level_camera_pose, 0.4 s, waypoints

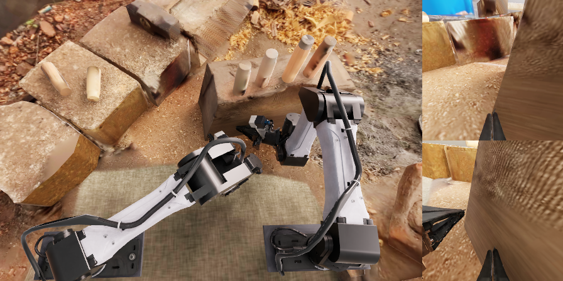R 111 729 334, -91 17 37, 36 -7 93, 0. L 6 741 304, -46 8 88, 89 9 46, 0. Camera 784, 1 93 37, 100 -1 0
R528682333409517537536493593000 L501685326454508588589509546000

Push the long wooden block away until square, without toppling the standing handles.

L508685324458510590591501542000
